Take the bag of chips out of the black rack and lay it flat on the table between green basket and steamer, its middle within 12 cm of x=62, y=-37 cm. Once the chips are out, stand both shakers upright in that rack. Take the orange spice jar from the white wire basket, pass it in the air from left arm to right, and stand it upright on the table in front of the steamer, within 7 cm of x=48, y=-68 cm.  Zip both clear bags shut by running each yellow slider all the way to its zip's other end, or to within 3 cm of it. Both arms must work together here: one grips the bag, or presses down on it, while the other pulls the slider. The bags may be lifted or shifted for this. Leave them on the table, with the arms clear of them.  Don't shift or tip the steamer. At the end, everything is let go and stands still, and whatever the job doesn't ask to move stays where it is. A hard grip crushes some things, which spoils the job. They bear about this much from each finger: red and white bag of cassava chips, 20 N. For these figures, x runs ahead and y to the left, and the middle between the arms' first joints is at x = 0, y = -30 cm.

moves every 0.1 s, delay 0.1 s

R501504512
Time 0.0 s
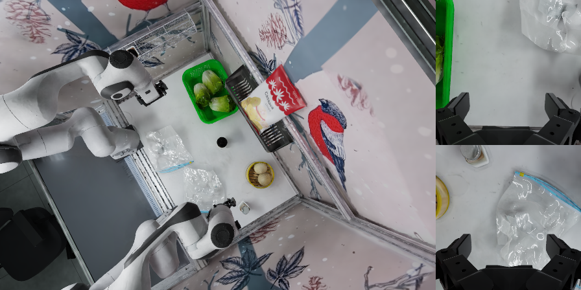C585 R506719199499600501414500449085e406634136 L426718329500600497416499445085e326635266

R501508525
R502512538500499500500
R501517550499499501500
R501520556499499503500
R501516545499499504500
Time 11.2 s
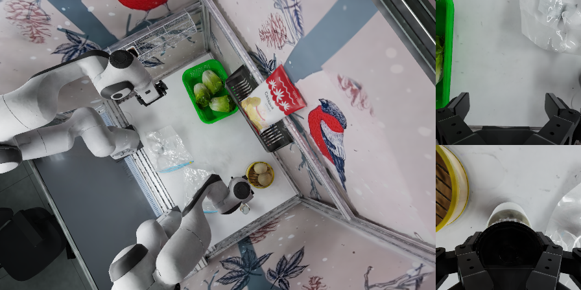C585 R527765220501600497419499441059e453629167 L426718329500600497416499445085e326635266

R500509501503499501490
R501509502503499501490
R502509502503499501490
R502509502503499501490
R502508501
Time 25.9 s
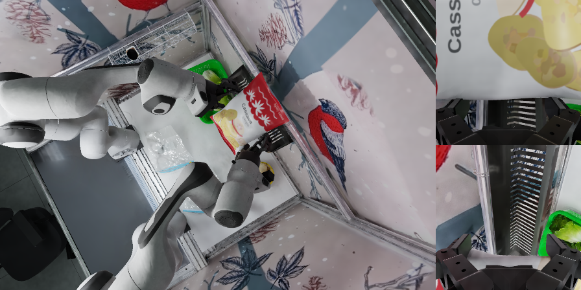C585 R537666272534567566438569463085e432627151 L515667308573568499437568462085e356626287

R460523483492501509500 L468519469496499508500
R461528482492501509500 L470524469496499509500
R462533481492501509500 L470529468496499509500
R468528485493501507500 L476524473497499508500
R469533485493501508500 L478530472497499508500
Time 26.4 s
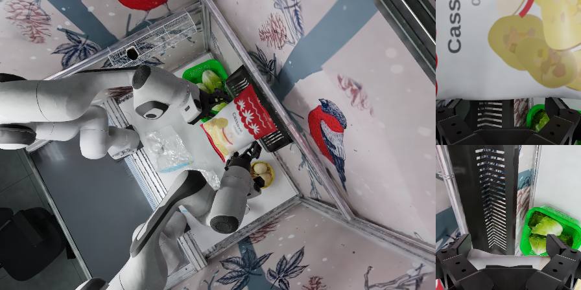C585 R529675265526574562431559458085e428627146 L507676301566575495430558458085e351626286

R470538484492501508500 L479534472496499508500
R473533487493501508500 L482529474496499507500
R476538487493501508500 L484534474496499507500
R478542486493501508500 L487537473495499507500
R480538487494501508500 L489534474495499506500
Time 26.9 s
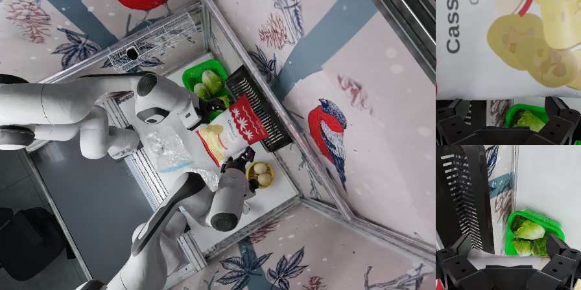C585 R525687261520579557427551455085e427628145 L502688297559581493426550456085e351627285

R481543487494502509500 L491539473494499506500
R482545487494501509500 L494542474494499507500
R484541489495501508500 L497539476495499506500
R485544490495501509500 L498542477495499506500
R486546491495501509500 L499545478495499507500
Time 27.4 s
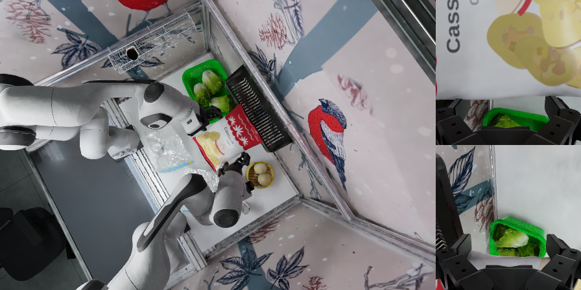C585 R522701255515584552423543453085e427627145 L498702291551585488421541453085e353626285

R487542493496500508500 L500541480496499506500
R487545493496500509500 L500543480496499506500
R487547493495499509500 L500545479495499506500
R487541495496499508500 L500540481496500505500
R487544495496499508500 L500543481496500505500
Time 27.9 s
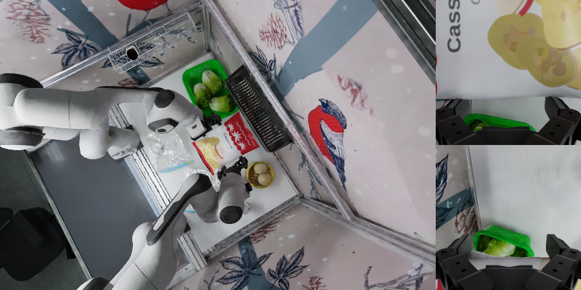C585 R520716251507588547419533451085e431627148 L497717287544588483419531450085e359626286

R487546495496499508500 L500545481496500506500
R487540497496499507500 L501539483496500505500
R491544499496500507500 L504542486497500505500
R495546502496500507500 L508545489497500505500
R495538504497500506500 L509536491498500504500
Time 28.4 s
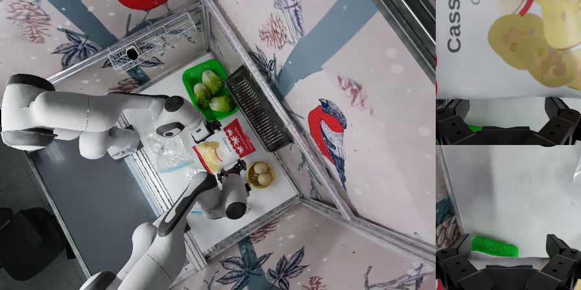C585 R519730248500590543417524450085e436627153 L496731283537590479417522449085e368627285

R501540508497500506500 L515538495498500504500
R507541512497499505500 L521539498498501503500
R507532513498499504500 L521531499
R513534517498499504500 L527533503498500502500
R517536521498499504500 L530535506
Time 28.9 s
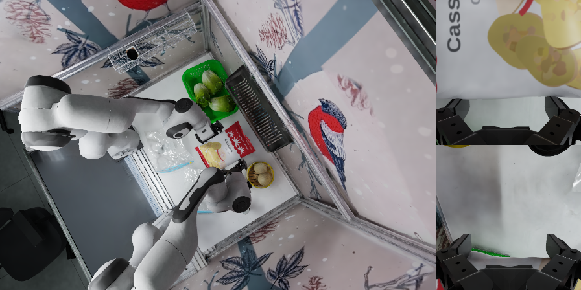C585 R522743248496591541416518449085e445627162 L499744284533591476416517449085e379630285

R515532520498499503500 L529530506
R518535522498499503500 L531534508499500502500
R519537524498499503500 L533536510
R516532522498500503500 L530531508
R518534523498499503500 L531533509499500502500
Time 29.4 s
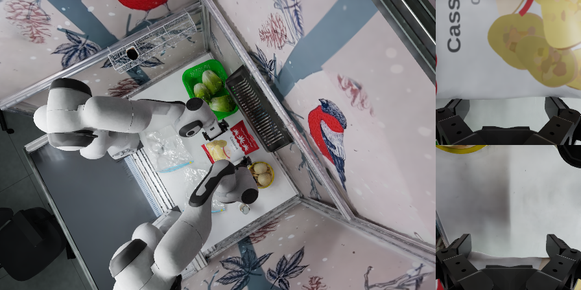C585 R530754253493592539415516449085e456631173 L507755289531592475416515448085e392635286

R517533522498499503500 L531532508
R516531521499499503500 L529530506498500502500
R510524517499499503500 L524522502
R508521515499499503500 L521519500
R506517513 L519515498
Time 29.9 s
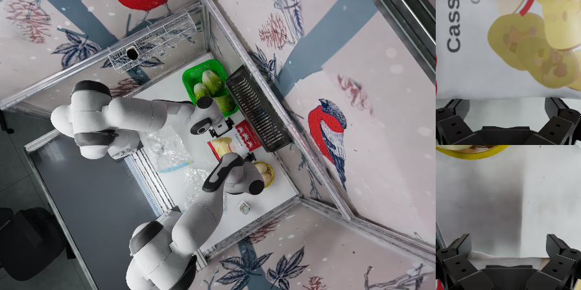C585 R537764258492592537415513449085e464637182 L514765294529593476416513448085e403641287

R505514512 L518512497497501501500
R503513511 L516511496497501501500
R502512510500499503500 L515510495497501501500
R501511510500499503500 L513509495
R500510510500499503500 L513509494
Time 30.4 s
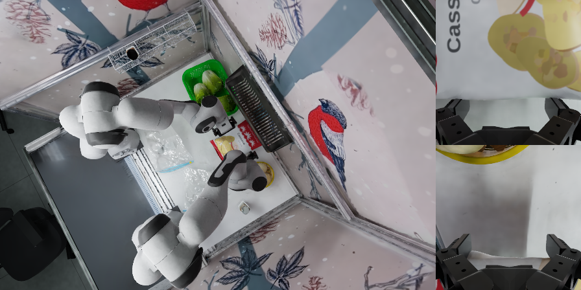C585 R540769260492593537415513449085e468640186 L517769296528593475415512448085e408644288

R500510510500499503500 L512508494
R499509510500499503500 L512508494
R497507509500499503500 L510506493
R496505508500499503500 L508504492
R494503507500499503500 L507502491
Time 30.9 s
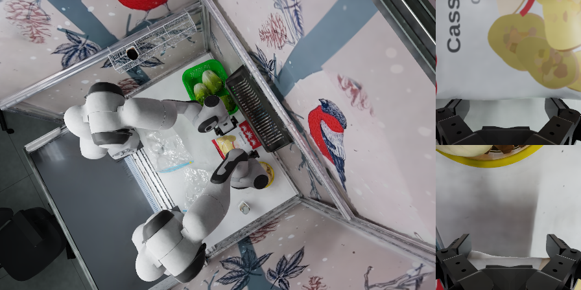C585 R542771261492593536415512449085e470642188 L519772297528593476415512448085e411646288

R494502506501500503500 L506500491
R493501506501500503500 L506500490
R493501506501499503500 L505500490
R493501506500499503500 L505500491
R493501507500499503500 L504500492
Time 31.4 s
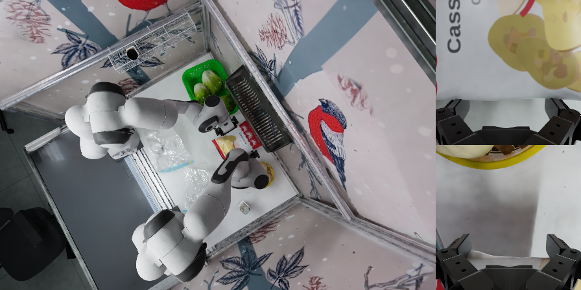C585 R542771260491593536415512449085e470642188 L520772296528593474415511448085e411647289

R493501507 L504500493
R493500507 L504499493
R493500507 L504499493
R493500506 L504498493
R493500506 L503498493
R493500506 L503498493
R493500507 L503498493
R493500507 L503498493
R493500507 L503498493
R493500506 L503498493
R495511508 L506510494499501500495
R498522509 L508521496499501500495
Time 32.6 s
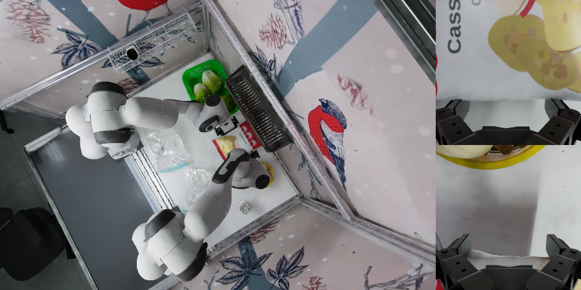C585 R542772260490593536415511449085e472644189 L520772296527593474415510448085e413648290

R501535511 L511534498
R504544513500499502500 L514543499499500501500
R506545514 L515544500
R506541514 L516541500
R506532514500499500500 L515532499500500500500
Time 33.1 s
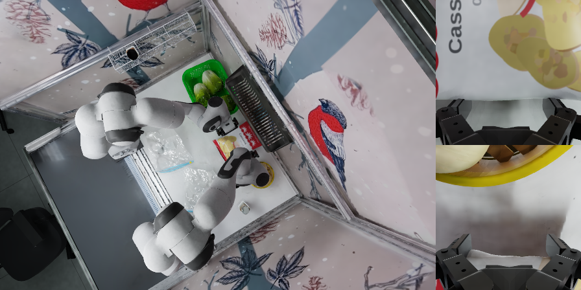C585 R544786261487593535415508449085e477649194 L521786297525593472415507448080e418654291

R504524513 L514524499
R504512508498500499500 L509512501502500500500
R504504503496500497500 L505503503505500501500
R506500498493500494500 L501502508509499503500
R508500493489500493500 L498503512512499505500
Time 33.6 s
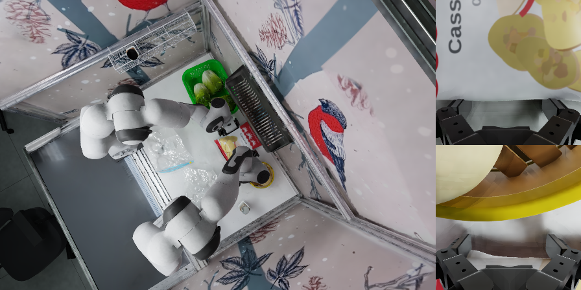C585 R545792262487593534415507448085e480655197 L523791298524593472415506448080e422659291

R510501489486501491500 L495503516515499507500
R511501485485501490500 L492504520516499508500
R506489484488502491500 L487492518514498506500
R502477482492502492500 L484479514510498504500
R496457475495502494500 L474459512508498502500
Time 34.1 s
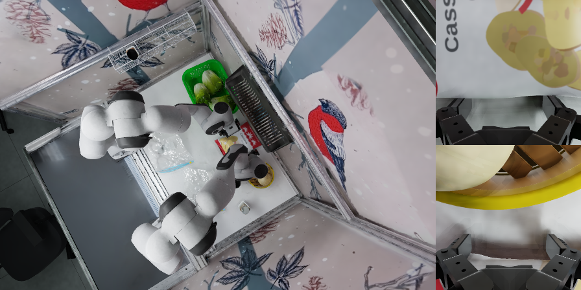C585 R547791262494597524415508447085e476653199 L523791300519597483414508449080e421657287

R491438468496502494500 L463440511506499501500
R489423460497502496500 L447429516505498501500
R488437464497502497500 L448442515504498502500
R487437461497502499500 L438444519503498503500
R488441456496502499500 L432448522503498503500
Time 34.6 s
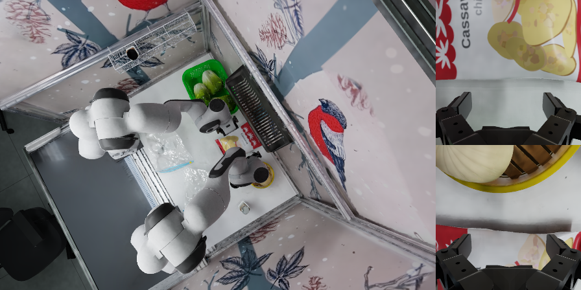C585 R546770256497597525416511447085e468643191 L516772302521597486414511450080e411647285

R490459462495502499500 L443463519503497503500
R491456460495502498500 L439459519503497503500
R490465458494501497500 L441461517503497503500
R490470455492500496500 L441461517503497503500
R489474453491500496500 L442460516502497502500
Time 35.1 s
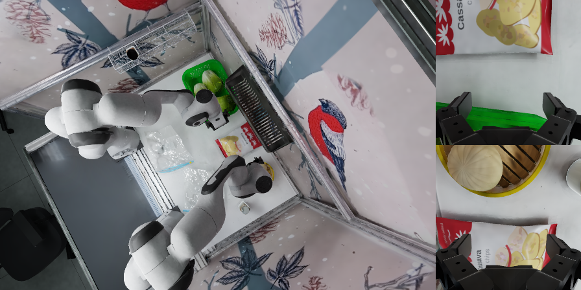C585 R546755247499598522417511445085e461635179 L502758307520597487414511450080e395636287

R489482461492500497500 L450469513502497502500
R489488459491499496500 L451471512502497502500
R489493455489498494500 L450471513503497503500
R489496450487497493500 L448469516503497503500
R489497457489499494500 L454475514502497503500
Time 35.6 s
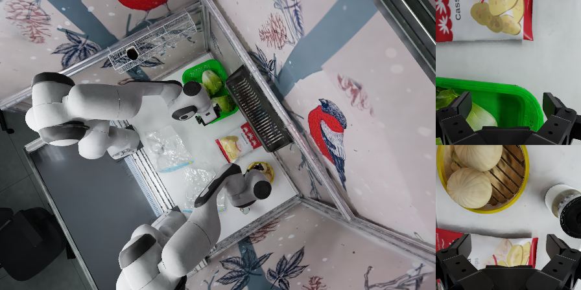C585 R545751235503599511420509440085e457631172 L492746311519597488414511450080e380630289

R489497456489498494500 L453473516502497502500
R489497454488497493500 L451473518503497503500
R489498449487496492500 L448471520504497504500
R490498457490498493500 L454478517503497503500
R489498455490498493500 L454476518503497503500
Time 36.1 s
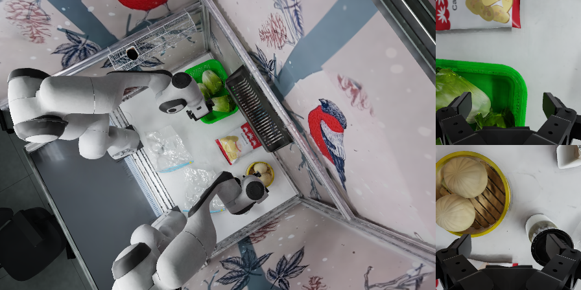C585 R544751223509600497425505434085e453629166 L482734316517598490414510451080e367627291

R490498452489497492500 L453477519504497504500
R491499447488496491500 L450475522505496505500
R491499456491497493500 L457480518505496504500
R489500456492498494500 L456479519505496504500
R489502455492497493500 L455478520506497504500
